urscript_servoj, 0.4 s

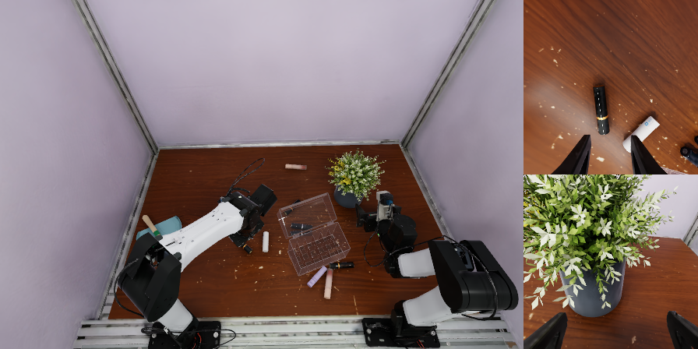R joints 1 87 13 62 -6 -4, 368 -296 88, 97 7 -23, 9 -99 5, 91. L joints -40 93 69 -59 -16 -80, 269 140 94, 27 13 -95, 65 -76 8, 38. Camera -115 67 868, 63 1 -78, -1 -100 -2
servoj([0.0177, 1.5268, 0.2237, 1.0870, -0.0982, -0.0711]) # right
rq_move(0) # right
servoj([-0.6912, 1.6229, 1.2125, -1.0346, -0.2740, -1.3925]) # left
rq_move(149) # left

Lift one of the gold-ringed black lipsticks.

servoj([-0.6902, 1.6841, 1.2517, -1.1229, -0.1869, -1.4826]) # left
